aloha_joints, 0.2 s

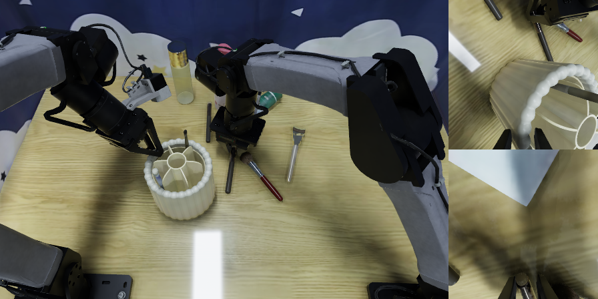R joints 46 135 112 -66 -3 65, 310 29 14, -4 5 -100, -34 -94 -3, 22. L joints -9 87 63 -65 34 23, 240 183 117, -8 -54 -84, -50 -71 50, 24. Camera -73 36 616, 53 2 -85, 3 -100 -1
[-0.155, 1.522, 1.101, -1.140, 0.588, 0.403, 0.26, 0.806, 2.359, 1.956, -1.145, -0.053, 1.143, 0.23]

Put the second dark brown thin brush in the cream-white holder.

[-0.155, 1.528, 1.102, -1.142, 0.582, 0.404, 0.21, 0.806, 2.379, 1.979, -1.158, -0.053, 1.144, 0.15]
